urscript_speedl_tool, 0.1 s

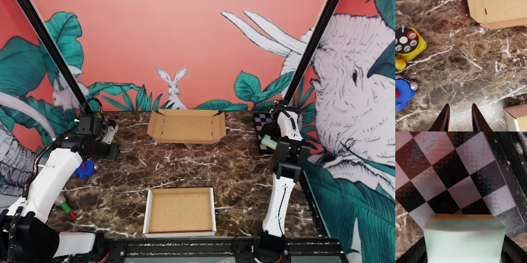R 378 810 613, 10 98 14, 84 -1 -55, 79. L -331 675 453, 8 87 49, 99 0 -16, 29. Camera 870, 0 77 64, 100 0 0

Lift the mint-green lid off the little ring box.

speedl(in_tool([0.016, -0.004, -0.131, 0.01, 0.00, -0.03]), a=5) # right
rq_move(66) # right
speedl(in_tool([0.000, 0.000, 0.000, 0.00, 0.00, 0.00]), a=5) # left
rq_move(175) # left
